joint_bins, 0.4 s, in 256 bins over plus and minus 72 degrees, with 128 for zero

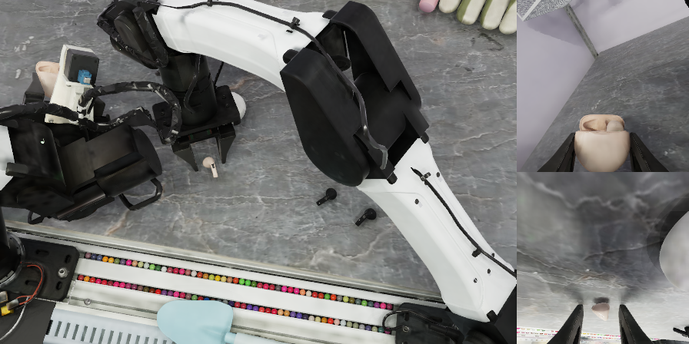R joints 60 141 122 -87 -8 31, 185 69 17, -25 -14 -96, 45 -89 2, 37. L joints -59 66 15 -23 -80 -43, 214 265 99, 88 45 -18, 31 -80 -51, 49. Camera -148 -61 695, 43 8 -90, 17 -99 0

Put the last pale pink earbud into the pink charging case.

128 128 127 129 128 128 104 128 128 128 128 128 128 22
